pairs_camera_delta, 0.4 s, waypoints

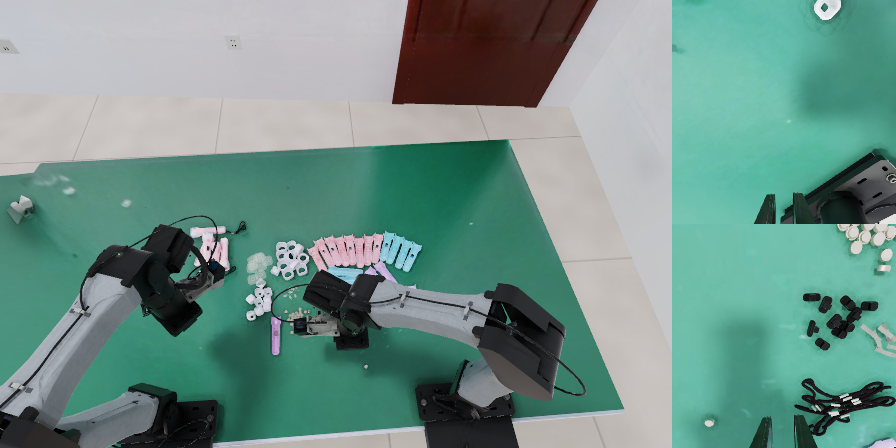R 21 241 838, -10 47 87, -7 -88 47, 15. L -303 194 766, 0 53 85, 75 56 -35, 12. Camera 900, 0 -52 -85

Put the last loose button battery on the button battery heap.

R: position x=+39 y=+45 z=-14 rotation rx=-1.2 ry=+1.3 rz=+0.1 grip=+1 | L: rotation rx=+0.1 ry=+0.1 rz=+0.0 grip=+1
